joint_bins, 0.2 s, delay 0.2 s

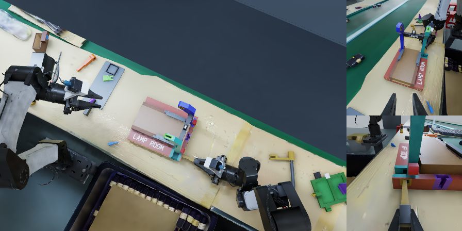R joints 37 123 31 67 -55 -23, 210 -50 20, -8 97 -25, 100 9 1, 13. L joints 24 68 53 -80 66 95, 209 309 215, 34 -84 -41, -93 -37 0, 25. Camera 64 -26 1053, 24 12 -96, 45 -89 0

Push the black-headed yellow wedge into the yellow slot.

131 130 130 130 131 131 0 128 128 128 128 128 128 69
